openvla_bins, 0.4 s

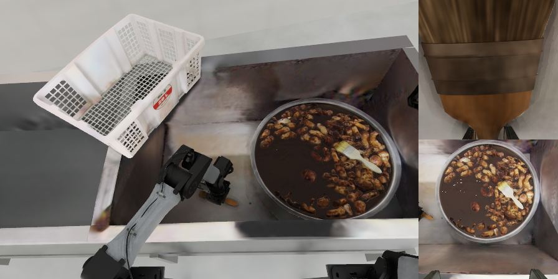R 389 -69 436, 10 4 99, 99 -6 -9, 71. L 57 253 1101, 24 54 81, 43 -81 41, 23. Camera 693, -12 -49 -86

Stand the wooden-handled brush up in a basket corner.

151 130 187 95 124 107 127 129 127 128 129 129 128 0
